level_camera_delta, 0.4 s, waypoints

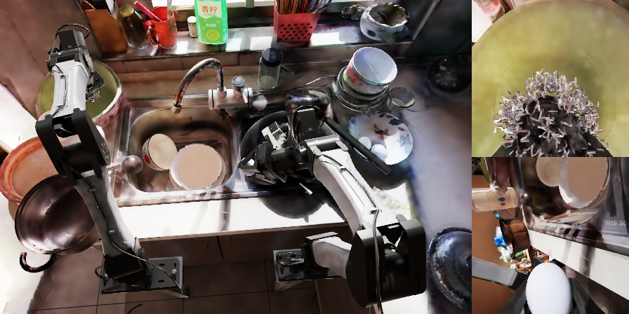R 28 706 336, -79 60 10, 59 80 -11, 41. L -478 735 618, -44 83 34, 64 3 77, 57. Camera 859, 0 89 46, 100 0 0

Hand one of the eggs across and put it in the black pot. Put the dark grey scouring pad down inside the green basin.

R468476502505501517493 L485566513490502484493
